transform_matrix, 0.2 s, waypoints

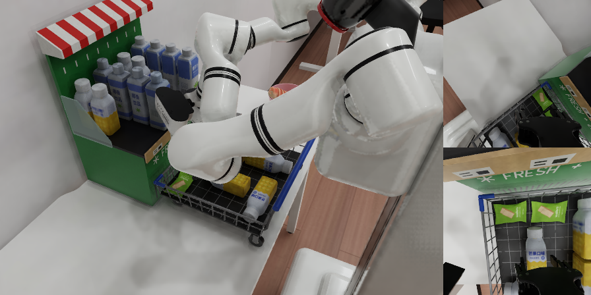R 292 30 118, -17 10 -98, -4 -99 -9, 61. L 330 139 219, 24 4 -97, 79 -59 18, 61. Camera 6 646 783, 33 -68 -65, -90 -44 0
right matrix: 0.985 -0.040 -0.169 0.292 -0.023 -0.995 0.100 0.030 -0.172 -0.094 -0.980 0.118; gripper: 0.061
left matrix: 0.570 0.785 0.244 0.330 0.804 -0.594 0.035 0.139 0.172 0.176 -0.969 0.219; gripper: 0.061

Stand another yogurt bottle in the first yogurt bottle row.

right matrix: 0.984 -0.042 -0.172 0.287 -0.025 -0.995 0.096 0.030 -0.175 -0.090 -0.980 0.099; gripper: 0.062
left matrix: 0.570 0.785 0.244 0.329 0.804 -0.594 0.035 0.139 0.172 0.176 -0.969 0.219; gripper: 0.062
